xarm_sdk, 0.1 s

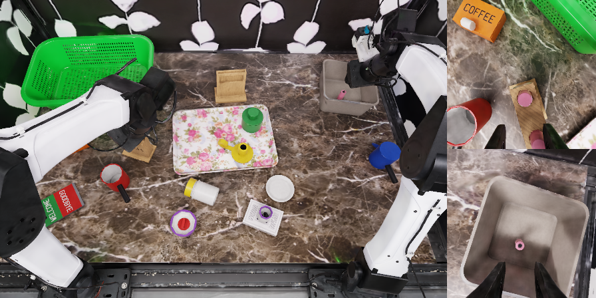R 524 -382 123, 48 -1 -88, 11 -99 8, 31. L 345 231 113, 26 42 -87, 83 -56 -3, 39. Camera -3 -2 719, 45 -1 -89, 0 -100 1
right.set_servo_cartesian([523.7, -381.9, 122.9, 174.9, -28.1, 9.0])
right.set_gripper_position(285)
left.set_servo_cartesian([345.0, 231.2, 112.9, -178.1, -29.6, 54.8])
left.set_gripper_position(354)

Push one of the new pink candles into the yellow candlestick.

right.set_servo_cartesian([523.7, -381.9, 122.9, 174.9, -28.1, 8.9])
right.set_gripper_position(293)
left.set_servo_cartesian([351.7, 241.2, 129.5, -180.5, -33.6, 56.1])
left.set_gripper_position(361)
